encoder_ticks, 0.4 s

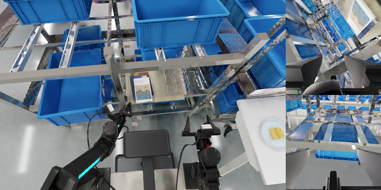R joints 1 1 0 1 1 -3, 244 -258 236, 100 -2 -1, 2 100 -4, 87. L joints -29 79 19 45 -6 -61, 337 84 193, 89 -39 -23, 0 50 -86, 48. Camera 71 20 979, 38 -2 -92, -5 -100 0
2055,2061,2048,2059,2062,2018,87,1719,2948,2265,2564,1976,1351,48

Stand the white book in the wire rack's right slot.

2055,2061,2048,2059,2062,2018,87,1737,3242,2284,2849,2038,1235,47
